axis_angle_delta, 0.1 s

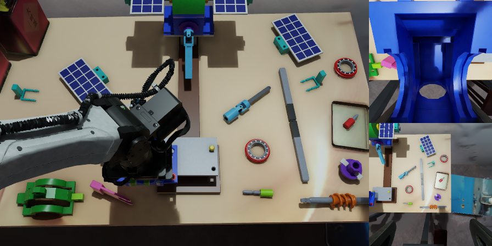R 280 -352 482, 48 2 -88, 2 -100 -1, 94. L 227 80 165, 9 0 -100, 2 -100 0, 76. Camera 12 -7 856, 41 0 -91, -1 -100 -1

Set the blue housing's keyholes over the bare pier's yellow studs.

left position: 1.4 -4.1 1.5; rotation: -0.10 -0.99 0.05 3.8; gripper: 3.4
